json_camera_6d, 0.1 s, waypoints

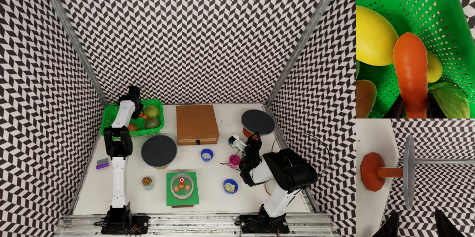R 403 102 890, 50 -64 59, 1 -67 -74, 48. L -264 -30 1069, -15 24 96, 40 -87 28, 28. Camera 892, -2 -63 -77
{"right": {"position": [0.403, 0.102, 0.890], "rotation": [-0.868, -0.372, 0.330, 0.007, -0.673, -0.739], "gripper": 0.048}, "left": {"position": [-0.264, -0.030, 1.069], "rotation": [-0.903, -0.428, -0.033, 0.403, -0.871, 0.282], "gripper": 0.028}}

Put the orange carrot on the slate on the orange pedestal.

{"right": {"position": [0.402, 0.101, 0.890], "rotation": [-0.864, -0.377, 0.335, 0.004, -0.669, -0.743], "gripper": 0.048}, "left": {"position": [-0.265, -0.036, 1.063], "rotation": [-0.900, -0.433, -0.044, 0.406, -0.872, 0.273], "gripper": 0.000}}
